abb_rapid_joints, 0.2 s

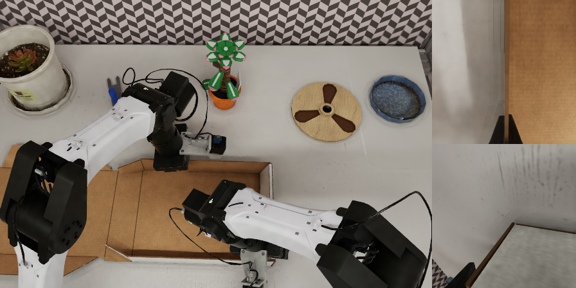R joints 56 113 74 -73 19 -111, 193 -117 33, 6 -47 -88, 18 87 -46, 61. L joints -27 125 98 -59 11 63, 369 76 35, -4 -21 -98, -100 3 4, 3. Camera -1 -5 851, 46 1 -89, 1 -100 0
T_ROB_R: MoveAbsJ [55.9,112.7,73.6,-72.6,18.9,-110.8], vmax, fine, tool0;
T_ROB_R: g_MoveTo 60.5;
T_ROB_L: MoveAbsJ [-27.2,124.6,97.9,-59.2,11.2,63.2], vmax, fine, tool0;
T_ROB_L: g_MoveTo 2.6;

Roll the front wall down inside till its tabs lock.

T_ROB_R: MoveAbsJ [55.3,113.4,75.0,-73.8,22.4,-114.5], vmax, fine, tool0;
T_ROB_R: g_MoveTo 53.9;
T_ROB_L: MoveAbsJ [-27.4,127.6,96.1,-55.9,9.6,63.4], vmax, fine, tool0;
T_ROB_L: g_MoveTo 0.0;
